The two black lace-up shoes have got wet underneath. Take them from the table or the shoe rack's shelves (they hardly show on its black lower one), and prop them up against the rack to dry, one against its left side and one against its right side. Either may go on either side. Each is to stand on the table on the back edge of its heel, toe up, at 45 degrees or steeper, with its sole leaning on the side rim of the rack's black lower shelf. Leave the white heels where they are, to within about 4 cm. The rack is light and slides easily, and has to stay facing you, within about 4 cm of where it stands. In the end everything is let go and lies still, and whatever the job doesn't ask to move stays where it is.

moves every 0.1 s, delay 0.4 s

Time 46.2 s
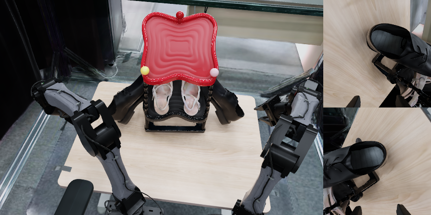C548 R594700430457572555547569445043 L437700425550570550534430563044

R505496493502504494500 L496503498499500503500
R504498494501504494500 L497503497
R504499494501504495500 L498502498
R504498494501503494500 L498501498
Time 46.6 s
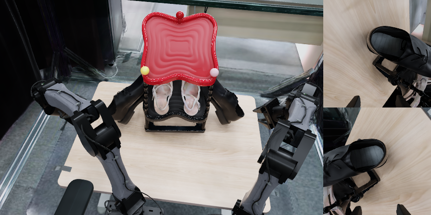C548 R592700427459571558545571445043 L437701426549570552537430561044

R505498495501503494500
R507497497501503494500
R508498499500503494500
R510498500500503495500
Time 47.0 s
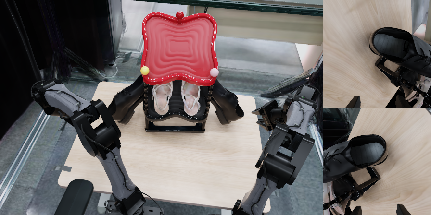C548 R590700424460570559545571446043 L436702425548572551538431561044

R510499500500503495500
R510499500500503495500
R510499500500503495500
R509499499500503495500
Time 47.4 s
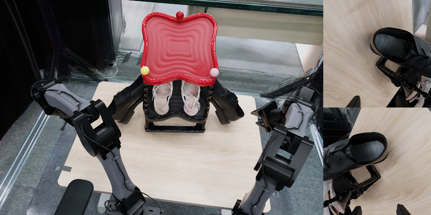C548 R589700424460570560545571446043 L436702425547572551539432562044

R507498499500502496500
R505498499
R502500500
hold
hold
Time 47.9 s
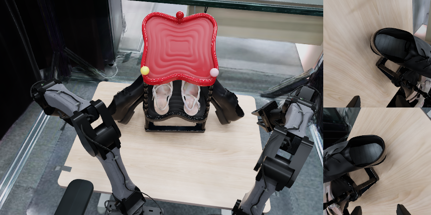C548 R590700424463571560546570446043 L435702425547572551539432562044

hold
hold
hold
hold
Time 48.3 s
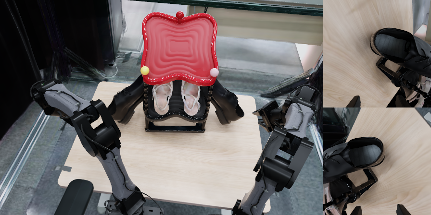C548 R591700424465572560547569445043 L435702425547572551539432562044

hold
hold
hold
hold
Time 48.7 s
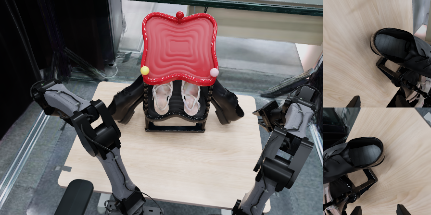C548 R591700424465572560547569445043 L435702425547572551539432562044

hold
hold
hold
hold
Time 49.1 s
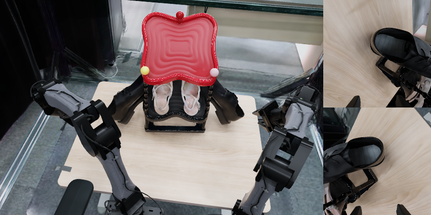C548 R591700424465572560547569445043 L435702425547572551538432562044

done
